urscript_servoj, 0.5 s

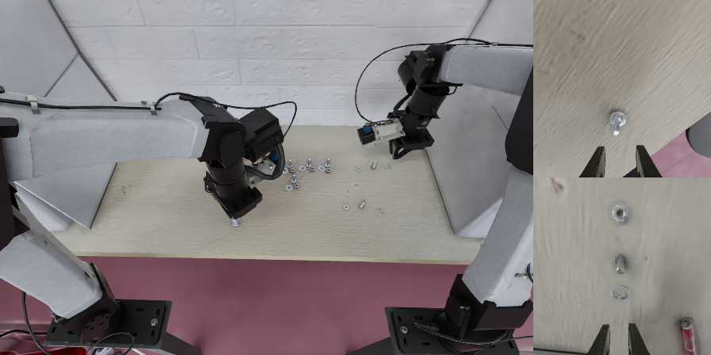R joints 3 115 88 -62 0 -95, 381 -287 55, 2 1 -100, 99 15 2, 16. L joints -49 95 67 -57 -3 1, 207 85 69, 8 -2 -100, -76 -65 -5, 26. Camera -85 12 569, 60 3 -80, 3 -100 -1
servoj([0.0574, 2.0076, 1.5412, -1.0860, -0.0050, -1.6665]) # right
rq_move(210) # right
servoj([-0.8518, 1.6665, 1.1658, -0.9962, -0.0468, 0.0139]) # left
rq_move(184) # left

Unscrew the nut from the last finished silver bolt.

servoj([0.1363, 1.8556, 1.3891, -1.0029, -0.2051, -1.5423]) # right
servoj([-0.7878, 1.6966, 1.1409, -1.0313, 0.0216, 0.1034]) # left
rq_move(182) # left
